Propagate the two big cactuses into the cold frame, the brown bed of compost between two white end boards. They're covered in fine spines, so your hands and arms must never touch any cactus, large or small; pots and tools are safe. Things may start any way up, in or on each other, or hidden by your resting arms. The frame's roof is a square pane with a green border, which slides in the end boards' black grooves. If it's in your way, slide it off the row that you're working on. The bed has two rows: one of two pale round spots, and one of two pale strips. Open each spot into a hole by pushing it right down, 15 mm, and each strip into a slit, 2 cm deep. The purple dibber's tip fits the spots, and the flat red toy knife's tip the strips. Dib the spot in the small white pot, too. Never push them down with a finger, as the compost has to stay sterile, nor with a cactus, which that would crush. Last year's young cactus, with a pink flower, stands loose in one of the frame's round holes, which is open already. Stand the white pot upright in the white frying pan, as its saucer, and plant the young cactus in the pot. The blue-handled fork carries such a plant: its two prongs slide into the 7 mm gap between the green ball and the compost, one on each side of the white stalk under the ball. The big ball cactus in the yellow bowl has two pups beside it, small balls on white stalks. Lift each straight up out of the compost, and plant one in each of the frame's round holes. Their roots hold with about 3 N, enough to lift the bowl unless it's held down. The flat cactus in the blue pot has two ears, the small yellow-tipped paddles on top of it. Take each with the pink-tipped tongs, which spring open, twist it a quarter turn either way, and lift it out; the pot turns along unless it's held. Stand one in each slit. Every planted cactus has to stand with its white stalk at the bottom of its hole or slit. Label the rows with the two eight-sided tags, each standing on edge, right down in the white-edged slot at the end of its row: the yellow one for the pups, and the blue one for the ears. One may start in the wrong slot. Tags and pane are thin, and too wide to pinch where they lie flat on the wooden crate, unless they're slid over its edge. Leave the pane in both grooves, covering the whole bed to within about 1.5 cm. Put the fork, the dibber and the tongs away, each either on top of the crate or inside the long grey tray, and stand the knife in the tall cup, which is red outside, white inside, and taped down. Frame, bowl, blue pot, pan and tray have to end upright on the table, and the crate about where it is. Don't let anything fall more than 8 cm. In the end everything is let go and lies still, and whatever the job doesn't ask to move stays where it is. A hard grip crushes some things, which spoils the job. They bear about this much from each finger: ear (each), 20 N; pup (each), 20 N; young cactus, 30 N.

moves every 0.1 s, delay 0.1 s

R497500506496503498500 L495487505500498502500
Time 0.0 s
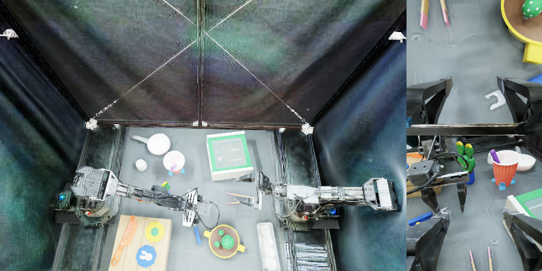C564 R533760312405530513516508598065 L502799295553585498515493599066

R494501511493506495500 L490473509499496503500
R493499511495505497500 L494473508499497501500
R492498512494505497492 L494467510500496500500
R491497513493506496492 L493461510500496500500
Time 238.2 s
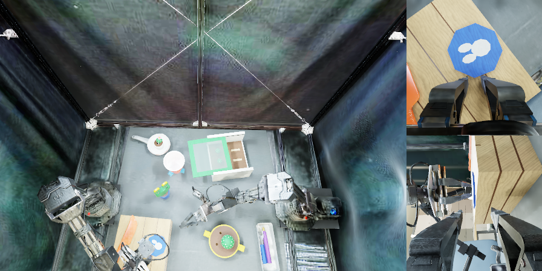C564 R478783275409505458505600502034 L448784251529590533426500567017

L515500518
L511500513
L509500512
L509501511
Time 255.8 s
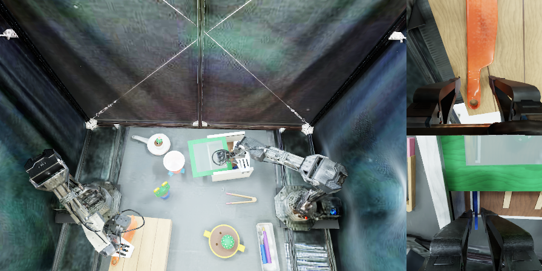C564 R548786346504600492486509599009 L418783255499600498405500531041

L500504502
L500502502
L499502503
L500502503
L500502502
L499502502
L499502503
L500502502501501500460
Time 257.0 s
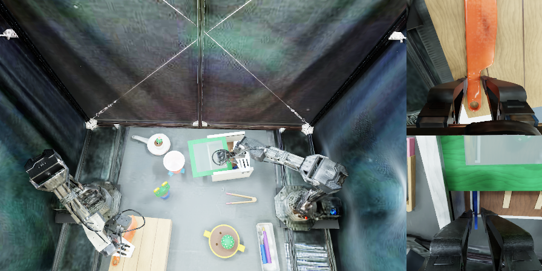C564 R548786346504600492486509599009 L419784255500600498405500531020

L499501501501500500481
L499501501
L499501501
L498502502
L499502501
L499502502
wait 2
L499502502
R499492501 L500489501500500500490
R499484501 L501476499499500499490
R498478502 L503463497497500498490
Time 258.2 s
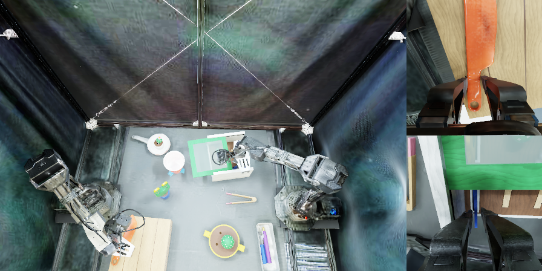C564 R548785346504600492486509599009 L418783256499600499405499531020

R497474504 L506454492494499496490
R488465506503495505500 L510450495493498495490
R480457509506491509500 L514448499492497495490
R475460499507490510507 L521455508491495495490
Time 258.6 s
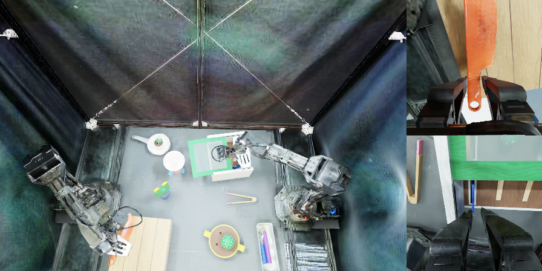C564 R545774348501600494483506598009 L419770256501600495405502530020

R472467489507490510507 L526464516491493495490
R470472480506489509500 L530469520491492495490
R478481485504492506500 L522477513493494496490
R474477482505490508500 L526473518492493495490
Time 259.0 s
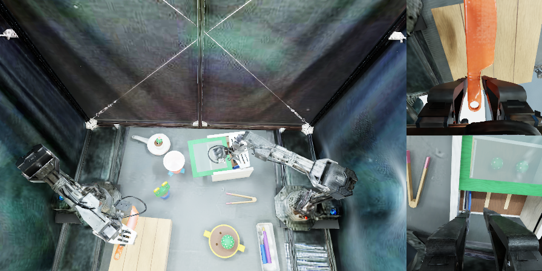C564 R537763345490600501471496596015 L427760262505599487403508522020

R466470477507488511500 L532465525490492493490
R462466473508486513508 L536464531490489492490
R466469474507487512508 L532467529491489493490
R470472479507489511505 L529469524491491493490
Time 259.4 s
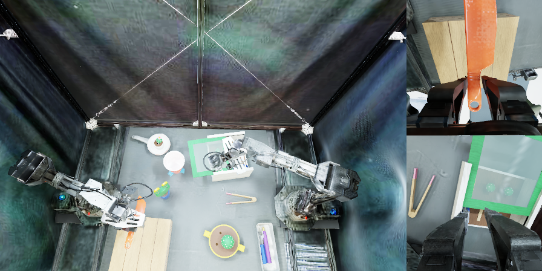C564 R526753338478597506460485590020 L437752272512597479402514511020

R481482487504493507500 L519477514494495494490
R480482486504493507500 L520479515494495494490
R477479484505492508500 L523477518492495494490
R472474478506490510500 L530475526491492493490
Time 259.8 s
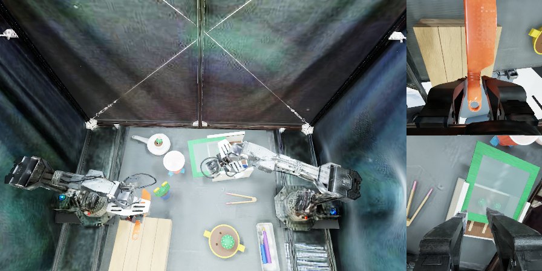C564 R519746333468594509453476585022 L443746279517595473402519503020

R471472475506489511507 L531476528491491493490
R472472476506489511507 L531477527491492492490
R472471477506490511500 L531478527490492492490
R472472477506490511500 L532479528490492492490
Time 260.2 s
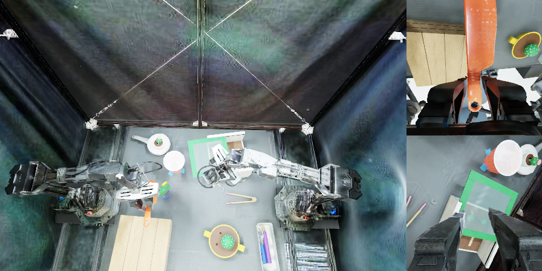C564 R510737326455589511447464577028 L453741289526590465403524490020

R472472476506490511500 L532479528490492491490
R472474476506490511500 L531479528490492491490
R475479479505491509500 L531481528489492491490
R477482480504492508500 L532482528488492491490
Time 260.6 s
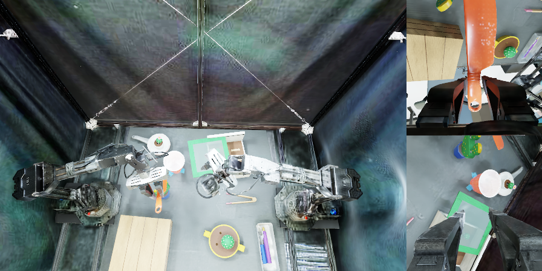C564 R502726319443581512444451567029 L462738300535583457406527478020

R481487484503494506500 L529483525490493491490
R487494489502496503500 L530484525489493490490
R492498494 L533485525488493490490
R494502497 L528486521490494491490
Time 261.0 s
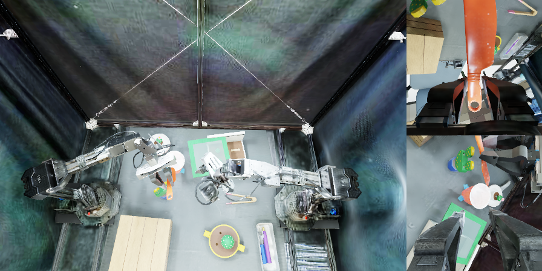C564 R497722315437577511443445561029 L472736309544574449411529465020

R496502497 L525486519491494492490
R496503497 L523486516491495491490
R496504497 L521486515492496491490
R497503497 L518486514494496492490
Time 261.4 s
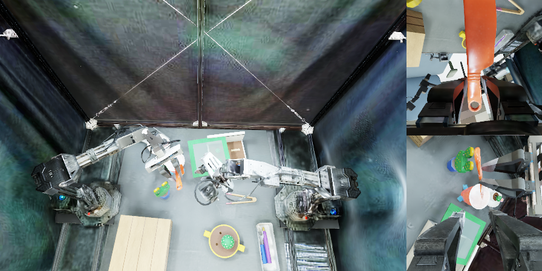C564 R497722315437577511443445561029 L480736316552565444415529456020

R498500498 L514486510496497494490
R498499499 L512485507497498494490
L510486506498498494490
L510486507498498494490
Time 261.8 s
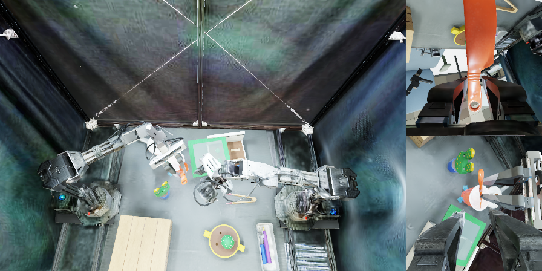C564 R496722314437577510442445560029 L483736319555559442418528451020

L510485506498498494490
L510485506498498494490
L509486506498498494490
L507486505499498495490
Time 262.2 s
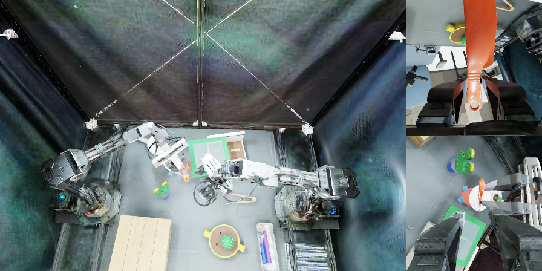C564 R496722314437577510443445561029 L486736321558556440419528448020

L505485503500499495490
L504485502501499495490
L503485501501500496490
L503486501501500496490
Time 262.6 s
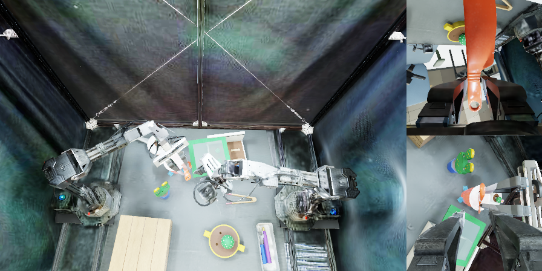C564 R496722314437577510443445561029 L487736322559554440420528447020

L503486501501500496490
L502489500501499497490
L500491500
L500494499
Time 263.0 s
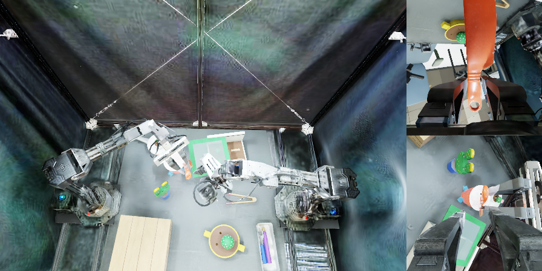C564 R496722314437577510443445561029 L487734322560553441421530447020

L500495499
L500497499
hold
hold
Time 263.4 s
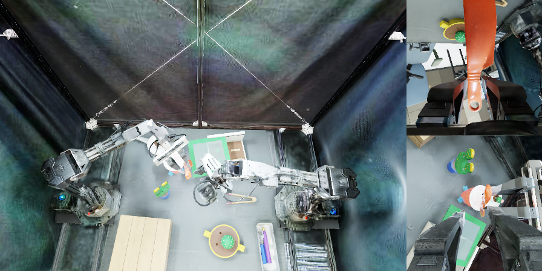C564 R496722314437577510443445561029 L487733322561553441421531447020

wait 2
R496495501500499499500
R492493503501498496500
R489493505502498495500
R487496506502498495500
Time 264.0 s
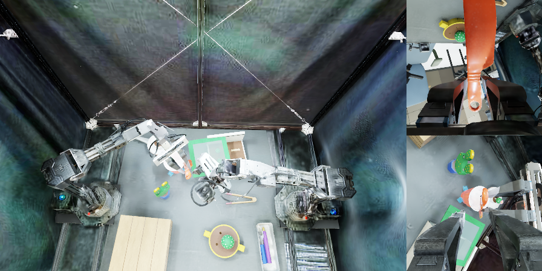C564 R494720314439579510440446560029 L487733322561553441422532447020

R488503507502499497500
R489509507
R493506506
R494506506
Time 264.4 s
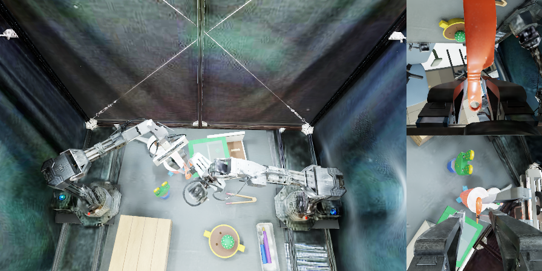C564 R490722315442581510437448558029 L487733322561553441422531447020

R495507506
R495506505
R497506506
R498508506
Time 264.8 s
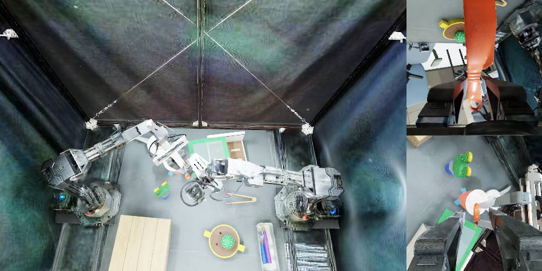C564 R488723315441580510438447558029 L487733322561553441422531447020

R497509507
R497510507
R497511506
R499509506
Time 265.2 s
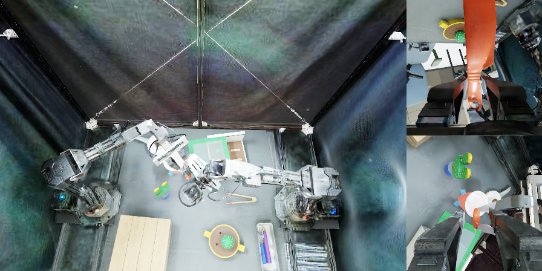C564 R486725315441580510438447558029 L487733322561553441422531446020

R501506506
R501503506
R502503506
R502503505
R502502506
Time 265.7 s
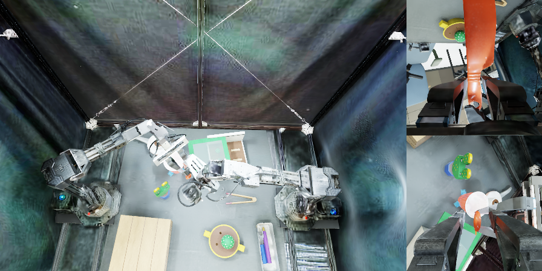C564 R485727315441580510438447558029 L487733322561553441422531446020

R502502504
R501501503
hold
hold
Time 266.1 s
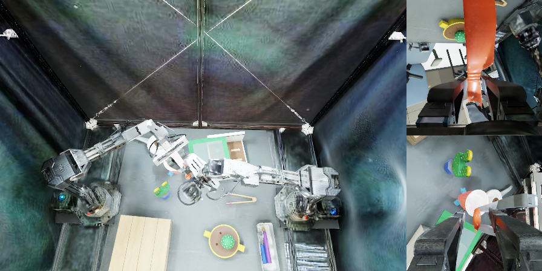C564 R486727316442581511438447558029 L487733322561553441422531446020

hold
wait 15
R501499500500500500471
R500500500500500500471
R501500500499500500484
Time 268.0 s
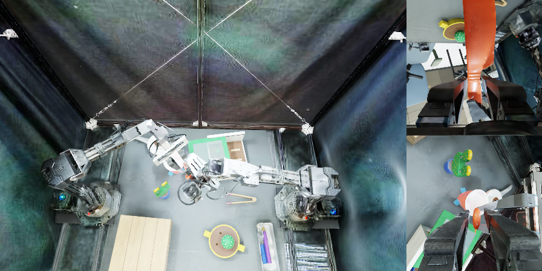C564 R486727317442581511437448558010 L487733322561553441422531446020

R500499500
hold
hold
hold
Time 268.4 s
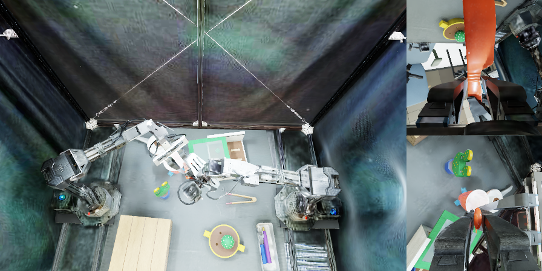C564 R486727317442581510438448558004 L487733323561553441422531446020

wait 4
L500500501500500500523
L501500500500500500523
L500501500500501500518
hold
hold
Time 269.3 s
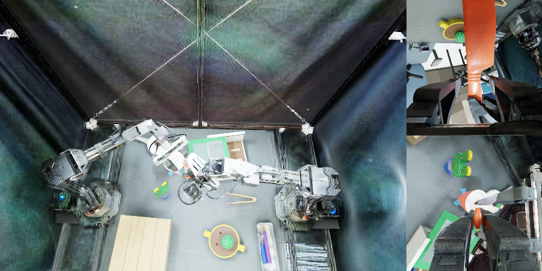C564 R486727317442581510437448558004 L487733323561553441422531446041

hold
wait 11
L493494507
L486488513
L479483520502500499500
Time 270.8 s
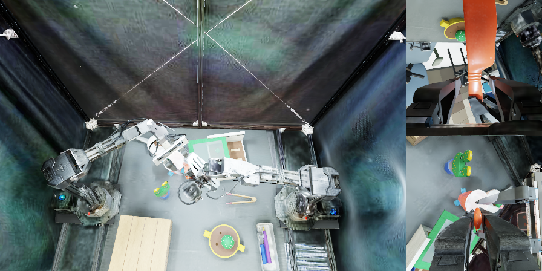C564 R486727317442581510437448558004 L486732323560553440421531447041

L475481523503499498500
L474488512508502493500
L474496503512505489500
L475505495514507487507
